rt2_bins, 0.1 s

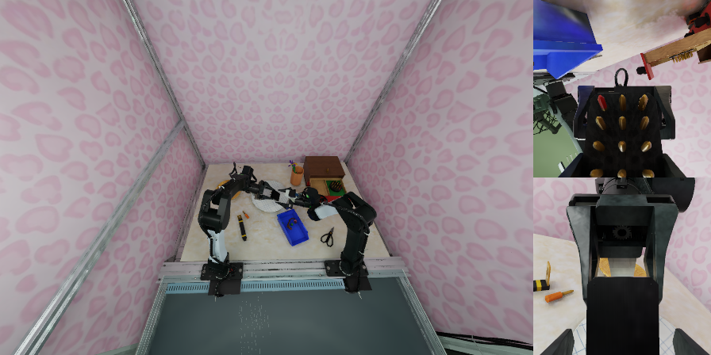R 340 10 149, 29 96 -4, 91 -27 31, 69. L 343 47 170, -13 -92 -38, 91 -26 32, 48. Camera -134 87 887, 64 -1 -77, -2 -100 -1

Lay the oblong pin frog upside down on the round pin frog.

0 128 128 127 128 129 128 67 128 128 128 128 128 128 157
